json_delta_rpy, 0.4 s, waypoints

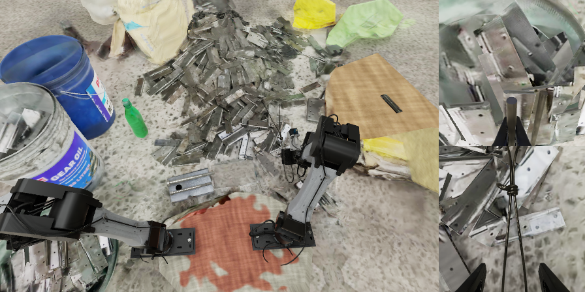R 351 -320 68, 56 4 -83, 6 -100 -1, 58. L 33 550 210, 4 0 -100, 28 -96 1, 9. Camera -119 21 959, 51 -3 -86, -6 -100 0

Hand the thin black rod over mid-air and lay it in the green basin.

{"right": {"position": {"x": -11.9, "y": 0.9, "z": -9.7}, "rotation": {"roll": -0.5, "pitch": 2.3, "yaw": -0.9}}, "left": {"position": {"x": -0.9, "y": -1.2, "z": -1.0}, "rotation": {"roll": -0.2, "pitch": -0.5, "yaw": -0.4}, "grip": 0.00}}
